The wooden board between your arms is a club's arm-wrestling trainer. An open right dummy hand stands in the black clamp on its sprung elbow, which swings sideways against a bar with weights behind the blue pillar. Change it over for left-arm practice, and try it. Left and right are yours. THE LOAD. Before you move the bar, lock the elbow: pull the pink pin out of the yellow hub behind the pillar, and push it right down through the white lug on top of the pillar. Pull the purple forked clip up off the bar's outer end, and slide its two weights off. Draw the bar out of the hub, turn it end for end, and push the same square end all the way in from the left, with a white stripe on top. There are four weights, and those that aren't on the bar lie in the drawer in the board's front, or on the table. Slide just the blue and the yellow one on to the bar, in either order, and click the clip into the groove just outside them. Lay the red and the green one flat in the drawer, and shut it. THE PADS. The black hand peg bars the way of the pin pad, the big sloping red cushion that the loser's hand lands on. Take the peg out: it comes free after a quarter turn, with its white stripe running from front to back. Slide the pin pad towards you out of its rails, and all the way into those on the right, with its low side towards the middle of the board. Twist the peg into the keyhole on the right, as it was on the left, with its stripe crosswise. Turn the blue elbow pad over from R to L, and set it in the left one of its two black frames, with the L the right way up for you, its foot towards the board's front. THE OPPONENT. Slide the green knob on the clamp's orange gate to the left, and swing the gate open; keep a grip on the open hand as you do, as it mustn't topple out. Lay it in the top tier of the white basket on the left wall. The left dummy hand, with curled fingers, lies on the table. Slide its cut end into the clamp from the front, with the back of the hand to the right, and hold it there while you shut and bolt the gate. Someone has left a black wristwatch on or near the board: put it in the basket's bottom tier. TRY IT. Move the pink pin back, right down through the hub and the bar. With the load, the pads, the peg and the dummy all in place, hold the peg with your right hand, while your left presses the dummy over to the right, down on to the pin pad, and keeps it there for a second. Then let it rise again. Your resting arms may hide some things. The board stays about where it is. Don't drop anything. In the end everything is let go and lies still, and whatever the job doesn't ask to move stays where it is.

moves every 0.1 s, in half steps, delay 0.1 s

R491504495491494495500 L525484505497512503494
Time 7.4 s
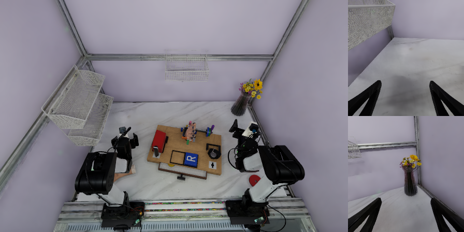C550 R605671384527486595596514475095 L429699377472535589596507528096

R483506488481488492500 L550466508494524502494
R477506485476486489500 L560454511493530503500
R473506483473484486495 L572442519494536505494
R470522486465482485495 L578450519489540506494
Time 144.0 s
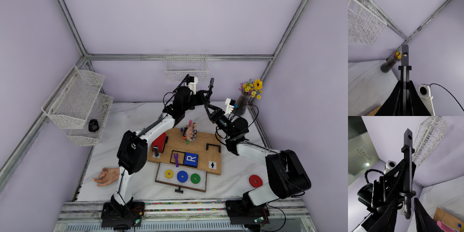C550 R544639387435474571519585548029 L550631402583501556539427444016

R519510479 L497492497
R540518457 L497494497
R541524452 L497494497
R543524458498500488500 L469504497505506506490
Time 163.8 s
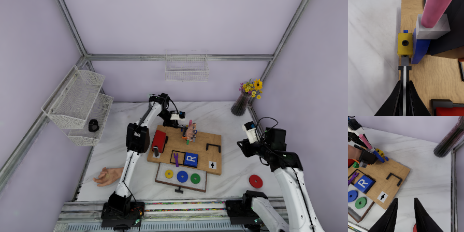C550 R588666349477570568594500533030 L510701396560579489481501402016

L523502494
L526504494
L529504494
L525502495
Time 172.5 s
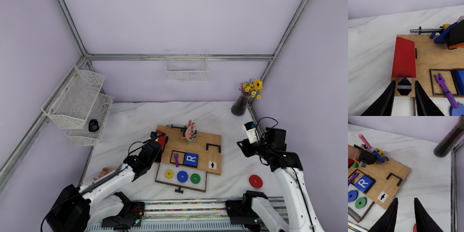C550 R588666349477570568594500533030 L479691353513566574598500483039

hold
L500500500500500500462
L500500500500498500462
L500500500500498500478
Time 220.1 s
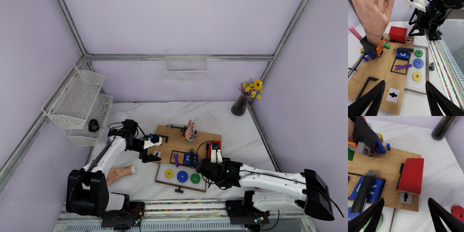C550 R557688336512567573599484499083 L488676339584554501501500400080

R492486496494466458500
R491488495495462455500
R491488495493462454500
R489488493493460454494
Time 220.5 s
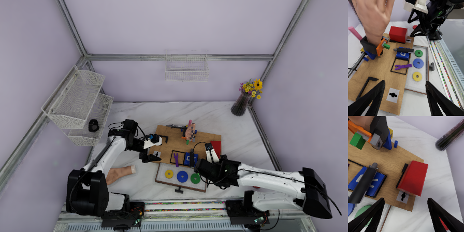C550 R554687336511568573593467517082 L488676339584554501501500400080

R488488494493458454494
R487488493493458454495
R487490493493458454500
R487492493493458454500
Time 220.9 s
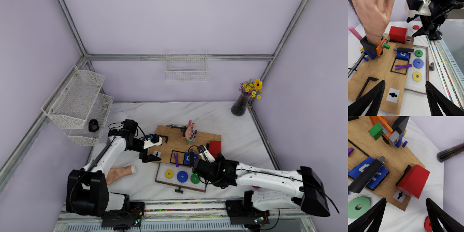C550 R552685335510568573579450536076 L488676339584554501501500400080

R488492492492458455500
R488494492492458455500
R485494491492458455500
R484496490492456455495
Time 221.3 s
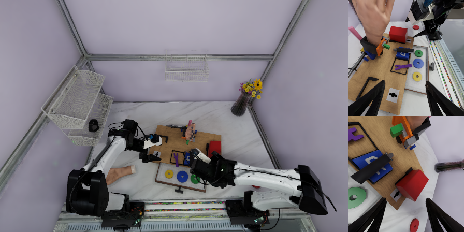C550 R550685335509568573561438549075 L488676339584554501501500400080

R484498490492456455495
R483498488492456455495
R483498488490456456500
R483500488490456456500
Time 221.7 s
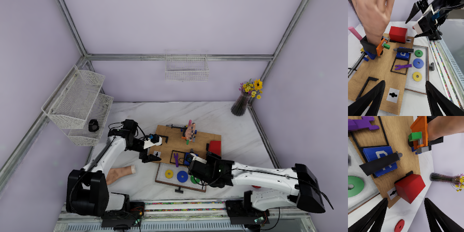C550 R546684334508568573532429563069 L488676339584554501501500400080

R483502488492458458500
R481504487492456458500
R483504485490456456500
R481504487492456458495
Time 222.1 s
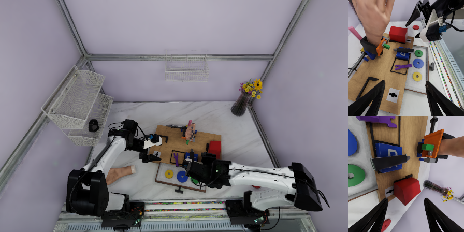C550 R544684333507569572505427569069 L488676339584554501501500400080

R481504487492456458495
R481506487492456458495
R480506485492456458500
R479506486492456458500
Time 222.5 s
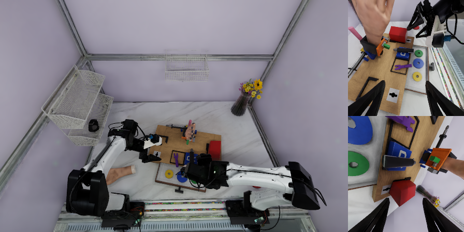C550 R541685332506569572476431568063 L488676339584554501501500400080

R479506486492456458500
R480508485492456458500
R480508485492454458500
R479510484492454458495
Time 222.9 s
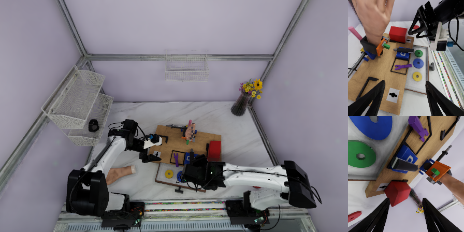C550 R539686331505570571449440562062 L488676339584554501501500400080

R479510484493454459495
R479510484493456459495
R479512484493456459500
R480512485493456459500
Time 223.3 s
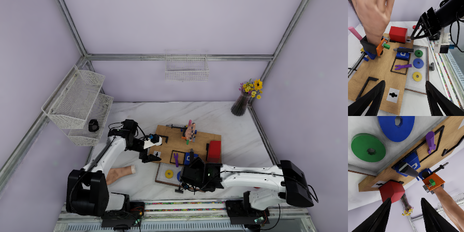C550 R536687330504570571427454550056 L488676339584554501501500400080

R479514484492454458500
R481516482492454458500
R481516482492454458500
R482518484491456461494
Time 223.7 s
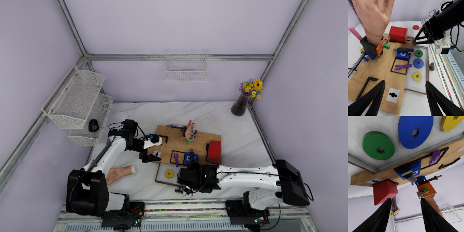C550 R533689329503571570411470534055 L488676339584554501501500400080

R485516484494460464494
R486514486493466469500
R487516484494466471500
R487516484494468471500
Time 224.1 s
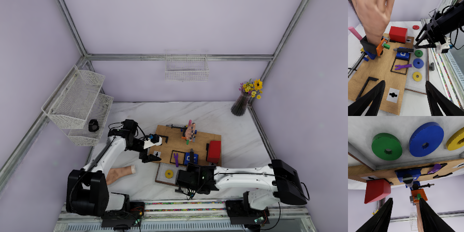C550 R530691328501572570403485517050 L488676339584554501501500400080

R487518484494468471500
R493516485494476477500
R498512488495484484500
R500508490494490489500
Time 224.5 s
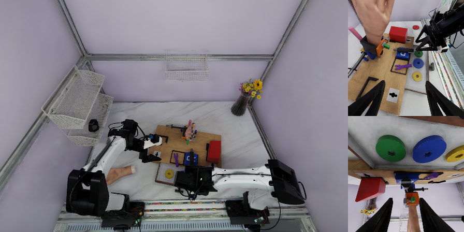C550 R529693327500572569400494506050 L488676339584554501501500400080

R501508489494494492500
R502506490494496492500
R504506489495496494500
R504506492495498494500
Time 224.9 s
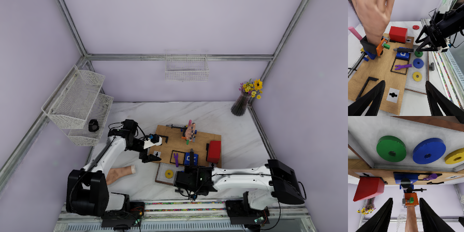C550 R528693327499572569400496503050 L488676339584554501501500400080

R505504493496498495500
R505502496
hold
hold
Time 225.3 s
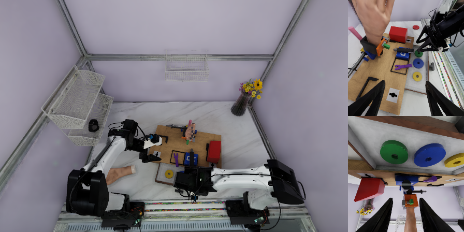C550 R529694326500574567400499502050 L488676339584554501501500400080

hold
hold
hold
R497514513500502500493
R496528521500502500493
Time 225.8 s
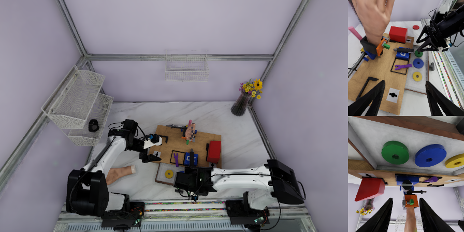C550 R529694326501574567400499502050 L488676339584554501501500400080

R496536527
R499538527500504500500
R503536523
R502532519
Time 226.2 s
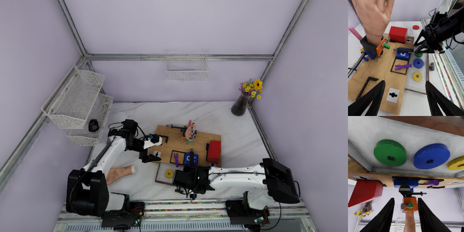C550 R527697328501574567400499502043 L488676339584554501501500400080

R505530516
R505528516
R507528518
R507528518
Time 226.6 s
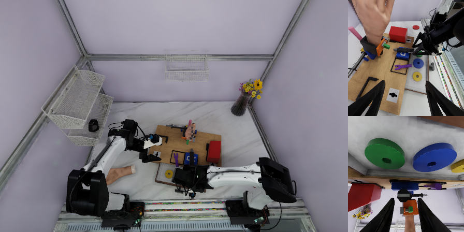C550 R527700330501574567400499502043 L488676339584554501501500400080

R509524514
R508520509
R508516507
R509516505
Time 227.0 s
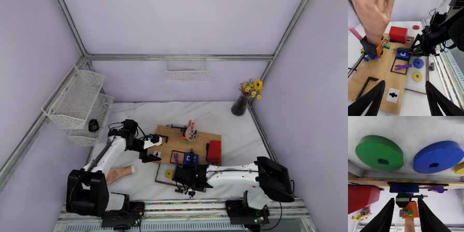C550 R527701332500574567400499502043 L488676339584554501501500400080

R511516504
R513516503
R511512504
R505506503
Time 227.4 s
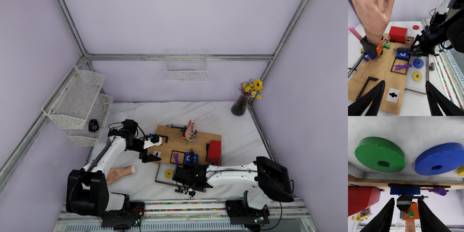C550 R528703332501574567400499502043 L488676339584554501501500400080

hold
hold
hold
R502502499500500500460
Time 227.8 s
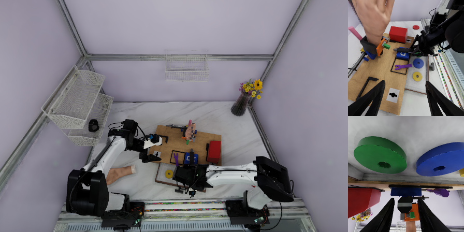C550 R528703333501574567400499503043 L488676339584554501501500400080

R502502499500500500460
R502500499500500500476
R499500498500500500476
R499500498500500500476
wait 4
R501470494498502501490
R504440489497504503490
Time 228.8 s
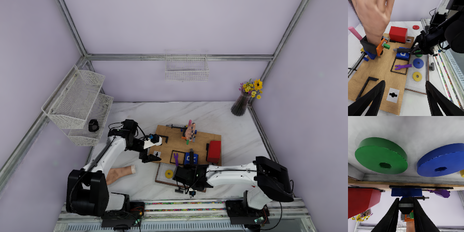C550 R528703333501574567400499503024 L488676339584554501501500400080

R508426465492510512490
R510418443489516522490
R518426426487520526490
R525434420483526527490
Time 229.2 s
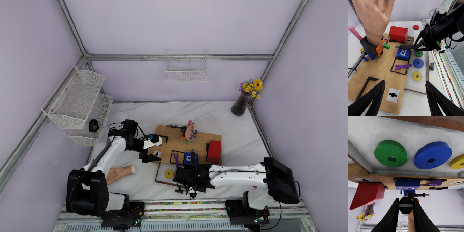C550 R529696327501577563400496506024 L488676339584554501501500400080

R532440422479532528490
R527448442482530525490
R530448445480532529490
R530448445477534532490
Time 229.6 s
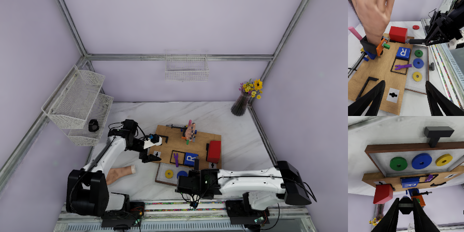C550 R531690316499583556403486518024 L488676339584554501501500400080

R532444441475536536490
R530442442473538540490
R530448448472540541490
R529452453470540540490
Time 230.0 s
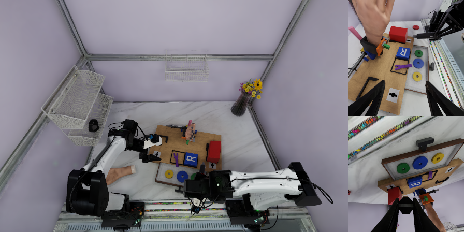C550 R536684307494588547410475535024 L488676339584554501501500400080

R527456460470540540490
R525458464470538540490
R523460468469538541490
R524464473469536541490
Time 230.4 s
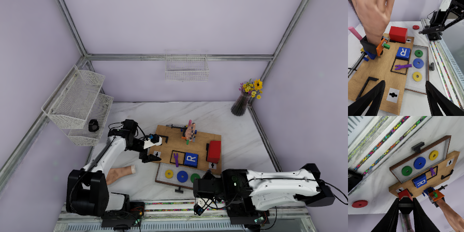C550 R540679302485592536424466555024 L488676339584554501501500400080

R525472483469536538490
R527478489468536536490
R525484495468536536490
R520484499467536539490
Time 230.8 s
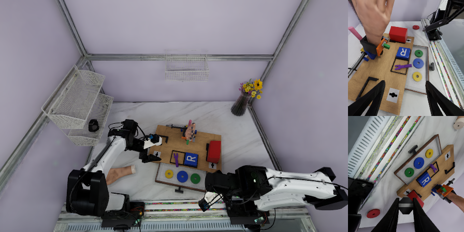C550 R545675300474593527441463572024 L488676339584554501501500400080

R514484504469534541490
R508482509470532542490
R504484515470530545490
R501486520471528547490
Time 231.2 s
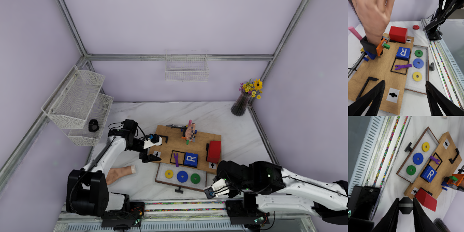C550 R551675303465592520464467587024 L488676339584554501501500400080

R497486525472524548490
R494484528475520549490
R491484536476516550490
R489486540479512550490
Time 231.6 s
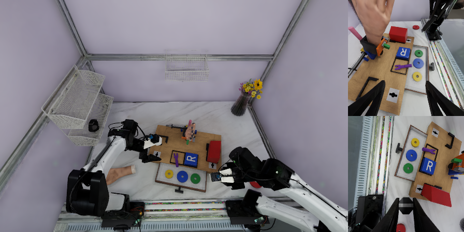C550 R556676309454587517493477597024 L488676339584554501501500400080

R488488551483510552490
R485490561486508553490
R478486546493500542490
R478486552499498540490
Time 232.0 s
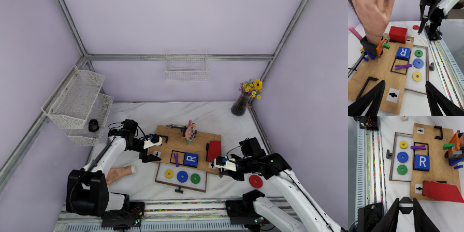C550 R559679319442580515515493599024 L488676339584554501501500400080

R480484552502498537490
R489490560501504536490
R487486544504502527490
R484486534508496522490
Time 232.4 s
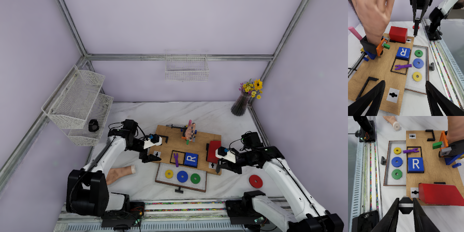C550 R559681327433573512520502598024 L488676339584554501501500400080

R486486530511496517490
R489484524510496515490
R492488525510496512490
R492488522510496512490
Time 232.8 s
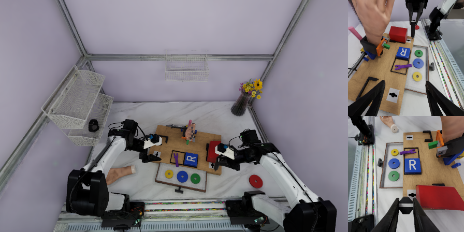C550 R559683331431571512520504598024 L488676339584554501501500400080

R492488522510496512490
R491490520509496511490
R491492518509496511490
R490492513509496511490
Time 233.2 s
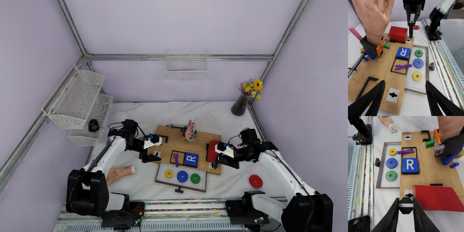C550 R559685334430571512520503598024 L488676339584554501501500400080

R492494512509496511490
R492490509508496509490
R491488508508496509490
R491488505508498509490
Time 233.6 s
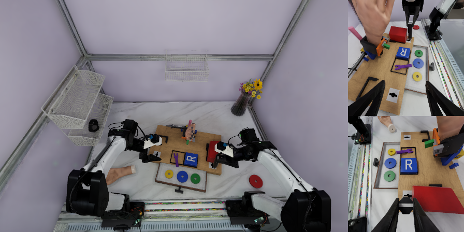C550 R559686335430570512520503598024 L488676339584554501501500400080

R491488505506498508490
R493488503506498508490
R493488503506498508490
R494488502505498506490
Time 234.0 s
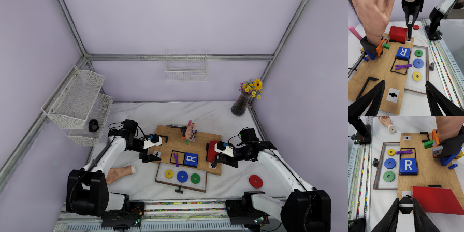C550 R559686336429569513519502598024 L488676339584554501501500400080

R496488501505498506490
R496490501
R497492500
R497494500
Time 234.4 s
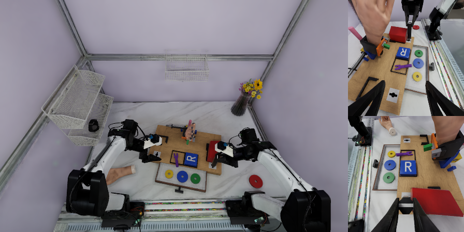C550 R559685336427567513519501598024 L488676339584554501501500400080

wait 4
R500502500
R500502503
R501504504502500499490
R499506506504500499490
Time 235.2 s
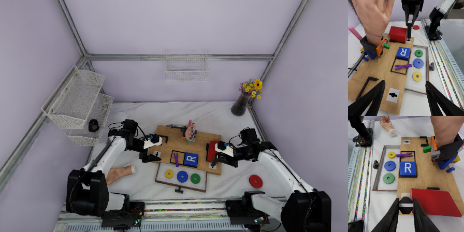C550 R558684336427567514518500598024 L488676339584554501501500400080

R501508504
R500510503
R500510503
R500510503
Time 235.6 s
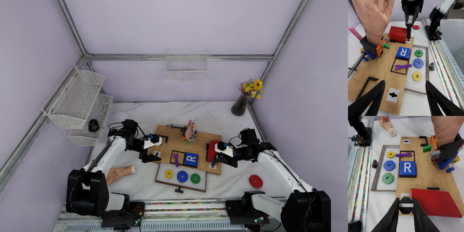C550 R558685336427566515518499598024 L488676339584554501501500400080

R500510503
R500510503
R501510502
R501512502
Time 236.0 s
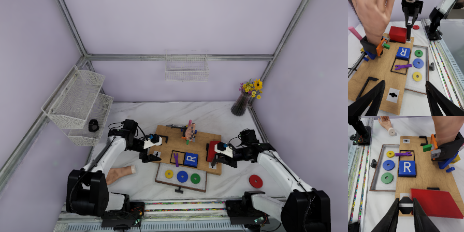C550 R558686337427566515518498598024 L488676339584554501501500400080

R501510502
R500510500
R500510500
R500510500
R501508502
R501508502
R501508502
R501508502
R501506502
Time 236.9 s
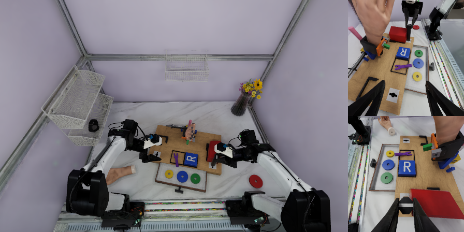C550 R558687337427566515518498598024 L488676339584554501501500400080

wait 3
R500502500
R501508502
R501514502
R501518502
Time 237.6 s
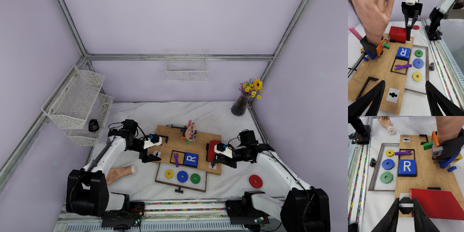C550 R558688337427566515518498598024 L488676339584554501501500400080

R501520502
R501520502
R501514502
R501510502
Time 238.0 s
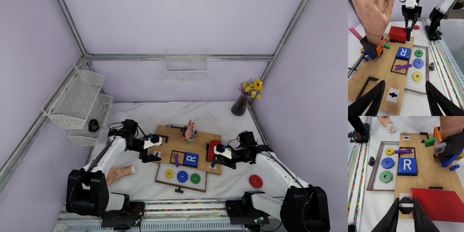C550 R558691337427566515518498598024 L488676339584554501501500400080

R501504502
R500504500
R500504500
R500504500
R503504500
R503504500
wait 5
R500502500500514500490
R500502500500528500490
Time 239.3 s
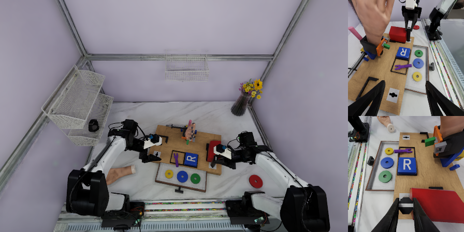C550 R558691337427566516519498598024 L488676339584554501501500400080

R503500503500540500490
R502500506497546500490
R503500510493550501490
R504500512491554502490
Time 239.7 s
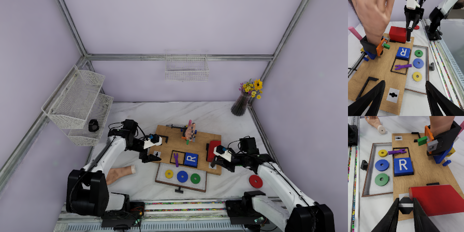C550 R558691336430565529535495594024 L488676339584554501501500400080

R504500512491554502490
R506500511493556503490
R506500511493556503490
R509500511494556505490
